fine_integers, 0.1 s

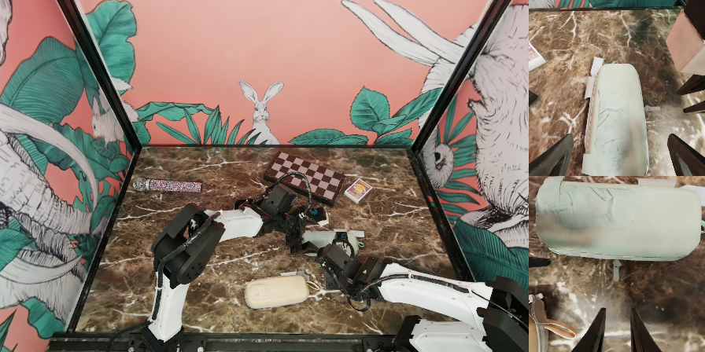R 197 -156 48, 48 -1 -88, 0 -100 2, 24. L 297 -99 75, -2 -82 -57, -100 2 0, 92. Camera -133 55 895, 63 0 -78, 1 -100 0
19678,-15633,4817,30280,60,7775,2433,29698,-9898,7518,16266,-16539,8435,9240

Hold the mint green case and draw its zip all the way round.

20829,-15308,5921,30087,-367,8863,2422,29698,-9898,7518,16266,-16539,8435,9289
